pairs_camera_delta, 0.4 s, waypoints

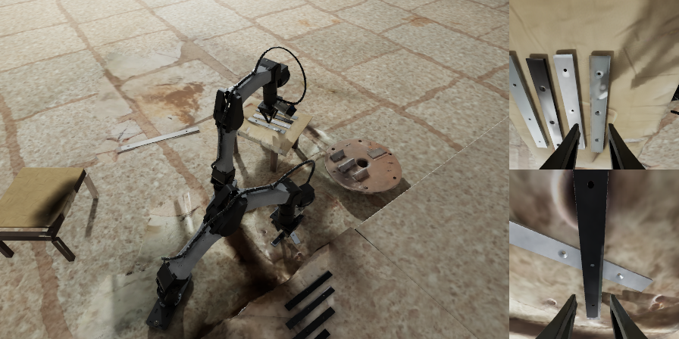R 110 238 1277, -2 70 71, 75 48 -45, 41. L 69 -218 1432, 6 66 74, -52 66 -55, 35. Camera 1112, 0 -69 -72

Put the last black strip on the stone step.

R: position x=+0 y=+5 z=+6 rotation rx=+0.2 ry=+0.4 rz=-0.3 grip=+1 | L: position x=-4 y=-23 z=-26 rotation rx=+5.3 ry=+2.2 rz=-1.4 grip=-1
